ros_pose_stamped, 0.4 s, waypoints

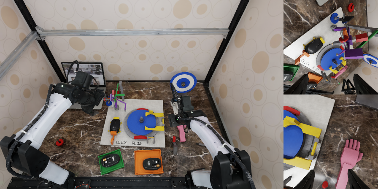R 314 -249 128, 47 9 -88, 23 -97 3, 59. L 337 159 239, 36 -32 -88, 73 -49 48, 82. Camera -135 -54 879, 65 0 -76, -1 -100 0
right_pose: {position: {x: 0.3141, y: -0.2491, z: 0.1276}, orientation: {x: -0.962, y: -0.118, z: -0.246, w: 0.016}}
right_gripper: {position: 0.0593}
left_pose: {position: {x: 0.3374, y: 0.1586, z: 0.2392}, orientation: {x: 0.858, y: 0.449, z: 0.085, w: 0.234}}
left_gripper: {position: 0.0816}

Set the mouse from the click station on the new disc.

right_pose: {position: {x: 0.2900, y: -0.3042, z: 0.0789}, orientation: {x: -0.988, y: 0.040, z: -0.147, w: -0.006}}
right_gripper: {position: 0.0597}
left_pose: {position: {x: 0.3227, y: 0.1445, z: 0.1915}, orientation: {x: 0.927, y: 0.276, z: 0.206, w: 0.150}}
left_gripper: {position: 0.0824}
